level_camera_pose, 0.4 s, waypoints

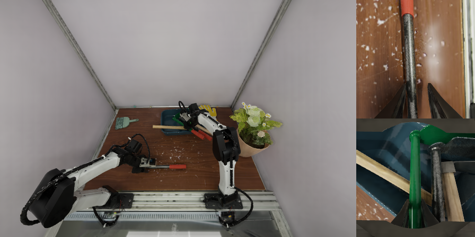R 54 717 517, -34 90 28, 78 10 62, 22. L -207 763 224, 44 90 -4, -4 -3 -100, 43. Camera 798, -1 77 64, 100 1 0
R514679379466590528578510562022 L448691306544590496496497400043

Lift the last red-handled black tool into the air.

R513680378468591525577509563000 L452693310545589502502501400044
